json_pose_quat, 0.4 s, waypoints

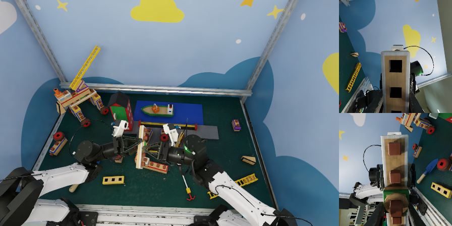R 201 -6 280, 22 97 -13, 28 -19 -94, 30. L 233 24 283, 21 -95 25, -27 19 94, 31. Camera -115 -76 901, 62 -1 -78, 3 -100 3
{"right": {"position": [0.201, -0.006, 0.280], "rotation": [0.637, -0.750, -0.037, -0.175], "gripper": 0.030}, "left": {"position": [0.233, 0.024, 0.283], "rotation": [0.771, 0.612, -0.003, 0.175], "gripper": 0.031}}

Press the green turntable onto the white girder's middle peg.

{"right": {"position": [0.202, -0.007, 0.279], "rotation": [0.635, -0.753, -0.027, -0.168], "gripper": 0.058}, "left": {"position": [0.237, 0.024, 0.278], "rotation": [0.768, 0.618, 0.009, 0.169], "gripper": 0.000}}
